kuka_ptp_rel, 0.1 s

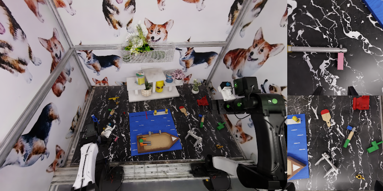R joints -4 66 99 -92 -2 -2, 212 -311 345, 52 0 -85, 0 -100 0, 90. L joints 16 47 26 -47 20 40, 185 294 74, 43 -24 -87, -48 -88 0, 31. Camera -145 74 863, 66 -1 -75, -3 -100 -2

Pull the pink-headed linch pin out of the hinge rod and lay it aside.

L: PTP_REL {A1 0.27, A2 0.05, A3 -0.72, A4 0.75, A5 0.32, A6 0.55}
L: GRIP(29.8)
